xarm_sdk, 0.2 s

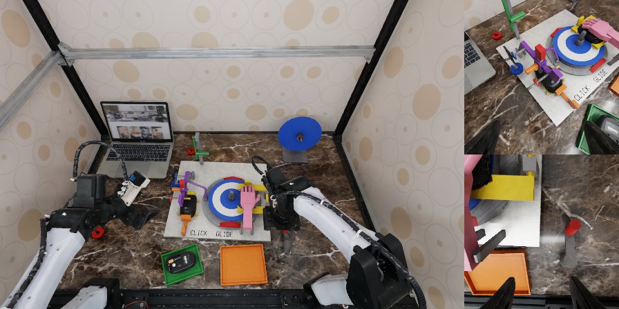R 205 -204 109, 3 3 -100, -2 -100 -3, 59. L 253 215 186, 54 -50 -68, -68 -74 0, 93. Camera -135 -54 879, 65 0 -76, -1 -100 0
right.set_servo_cartesian([204.8, -203.8, 109.2, -178.1, -1.9, -1.0])
right.set_gripper_position(541)
left.set_servo_cartesian([252.7, 215.1, 185.7, -180.0, -47.4, -42.7])
left.set_gripper_position(850)

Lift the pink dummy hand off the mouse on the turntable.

right.set_servo_cartesian([223.2, -183.1, 125.5, -179.7, -5.7, -3.6])
right.set_gripper_position(546)
left.set_servo_cartesian([252.7, 215.1, 185.7, -180.0, -47.4, -42.6])
